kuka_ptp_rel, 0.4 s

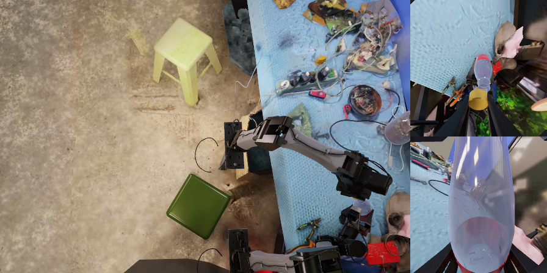R joints 6 126 54 65 -45 -40, 484 -53 92, 62 78 -8, 67 -48 56, 60. L joints -28 104 102 -55 6 -95, 401 -1 217, 42 -34 -84, 79 -33 52, 30. Camera -133 -22 1290, 1 22 -97, 100 -2 0

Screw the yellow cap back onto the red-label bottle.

R: GRIP(53.2)
L: PTP_REL {A1 0.04, A2 0.04, A3 0.09, A4 -0.05, A5 0.04, A6 0.05}
L: GRIP(23.4)
